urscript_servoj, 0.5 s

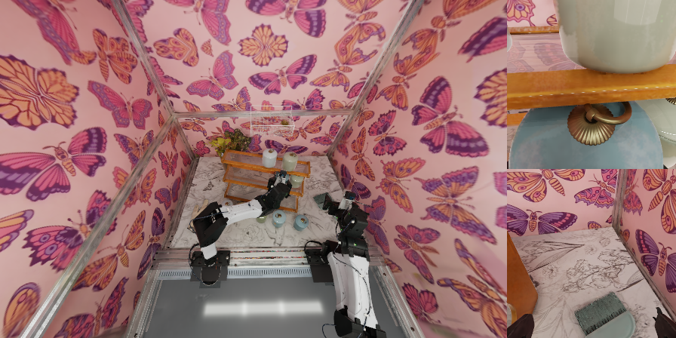R joints -14 16 25 -24 -1 0, 225 -354 226, 94 -20 -26, -21 -98 0, 94. L joints -60 101 70 12 -38 -10, 342 -83 234, 91 -33 -26, -35 -93 -3, 75. Camera -114 70 893, 63 0 -77, -1 -100 -1
servoj([-0.2405, 0.2726, 0.4317, -0.4215, -0.0242, -0.0055]) # right
rq_move(0) # right
servoj([-1.0510, 1.7711, 1.2203, 0.2142, -0.6670, -0.1732]) # left
rq_move(52) # left

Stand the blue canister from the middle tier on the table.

servoj([-1.2545, 1.7038, 1.1537, 0.1477, -0.8569, -0.2921]) # left
rq_move(96) # left
